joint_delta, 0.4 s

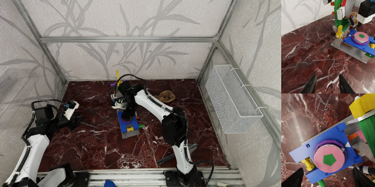R joints 40 119 109 -69 -8 -35, 326 2 143, 6 24 -97, 97 -24 0, 87. L joints 16 57 40 -29 45 36, 286 254 201, 66 -56 -50, -64 -76 1, 38. Camera -121 -72 892, 63 0 -78, -1 -100 0

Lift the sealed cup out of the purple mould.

R505504455562502515501 L500500500500500500499
